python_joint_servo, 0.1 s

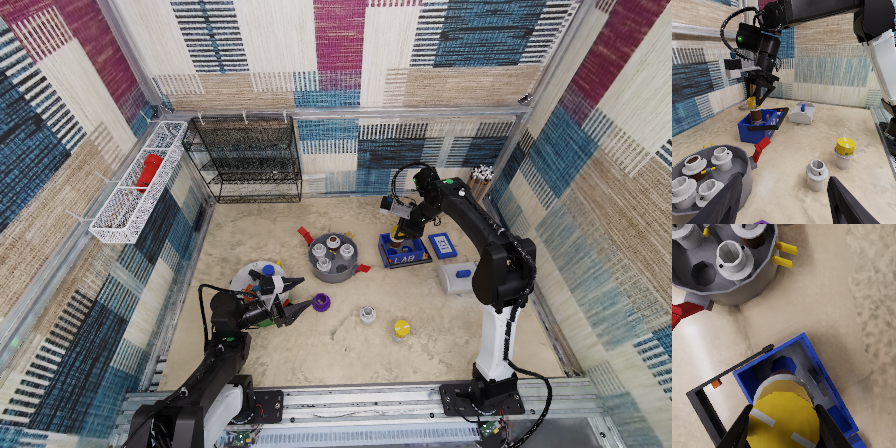R joints 12 119 112 -65 -21 -53, 446 -147 145, 17 41 -89, 93 -37 1, 42. L joints -3 54 9 48 65 0, 221 141 202, 38 -93 1, -92 -38 -2, 63. Camera -113 60 882, 63 -1 -78, -3 -100 -1
right.servo_j([0.217, 2.086, 1.956, -1.142, -0.368, -0.929])
right.gripper.move(0.042)
left.servo_j([-0.049, 0.947, 0.151, 0.836, 1.134, 0.001])
left.gripper.move(0.063)

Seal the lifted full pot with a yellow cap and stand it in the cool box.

right.servo_j([0.211, 2.087, 1.833, -1.016, -0.408, -0.943])
right.gripper.move(0.027)
left.servo_j([-0.049, 0.952, 0.139, 0.822, 1.209, 0.004])
left.gripper.move(0.064)
